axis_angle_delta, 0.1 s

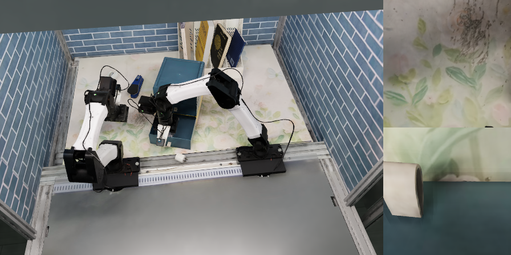R 141 82 40, 8 -2 -100, 30 96 1, 49. L 158 277 153, 42 -8 -90, -19 -98 0, 59. Camera -696 67 1150, 61 -7 -79, -11 -99 0

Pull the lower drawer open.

right position: 0.0 -0.3 0.1; rotation: -0.81 0.59 0.05 0.6; gripper: 3.6
left gripper: 6.0
